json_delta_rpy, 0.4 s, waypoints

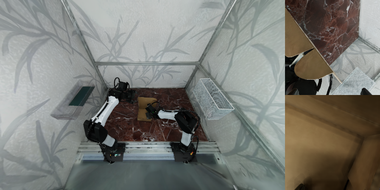R 319 -37 17, 46 14 -88, 32 -95 2, 66. L 362 105 273, 40 -62 -68, 72 -24 65, 70. Camera -116 47 878, 64 0 -77, 0 -100 -1

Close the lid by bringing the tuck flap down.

{"right": {"position": {"x": -7.8, "y": -9.8, "z": -8.8}, "rotation": {"roll": -3.2, "pitch": 2.2, "yaw": 0.1}}, "left": {"position": {"x": 0.8, "y": -31.5, "z": -12.5}, "rotation": {"roll": 1.5, "pitch": 11.5, "yaw": 12.7}}}
